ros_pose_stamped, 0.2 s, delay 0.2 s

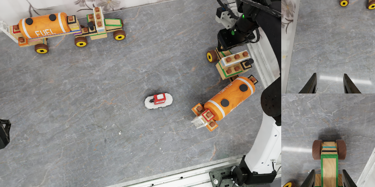R 444 -378 100, 3 0 -100, 12 -99 1, 45. L 297 359 235, 50 5 -87, 10 -100 0, 46. Camera 162 7 759, 26 -6 -96, -22 -98 0
right_pose: {position: {x: 0.4444, y: -0.3779, z: 0.0995}, orientation: {x: 0.998, y: 0.063, z: 0.015, w: 0.002}}
right_gripper: {position: 0.0454}
left_pose: {position: {x: 0.2972, y: 0.3588, z: 0.2347}, orientation: {x: -0.965, y: -0.048, z: -0.259, w: 0.012}}
left_gripper: {position: 0.0465}

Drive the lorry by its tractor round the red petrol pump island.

right_pose: {position: {x: 0.4396, y: -0.3799, z: 0.1103}, orientation: {x: 0.998, y: 0.058, z: 0.003, w: 0.006}}
right_gripper: {position: 0.0463}
left_pose: {position: {x: 0.2972, y: 0.3588, z: 0.2345}, orientation: {x: -0.965, y: -0.048, z: -0.259, w: 0.013}}
left_gripper: {position: 0.0469}
